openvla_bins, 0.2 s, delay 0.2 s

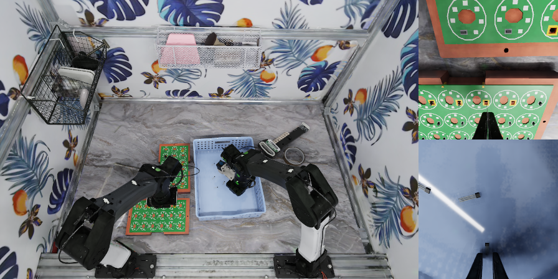R 116 202 1020, -3 55 83, 70 -58 41, 12. L -163 241 947, -1 54 84, 100 -1 2, 2. Camera 981, 2 -55 -84

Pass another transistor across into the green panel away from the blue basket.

128 128 128 128 128 127 31 128 128 128 129 129 128 0
